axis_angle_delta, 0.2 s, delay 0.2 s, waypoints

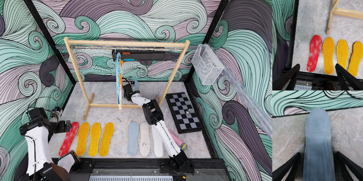R 594 -25 14, 76 -10 -64, -14 -99 0, 88. L 184 398 165, 40 6 -91, 13 -99 0, 89. Camera -126 -64 877, 65 1 -76, 1 -100 -1

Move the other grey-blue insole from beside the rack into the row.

right position: -0.2 -0.1 -0.1; rotation: -0.20 0.83 0.52 1.1; gripper: 7.3
left position: -0.1 0.0 0.0; rotation: 0.74 -0.66 0.15 0.6; gripper: 9.0
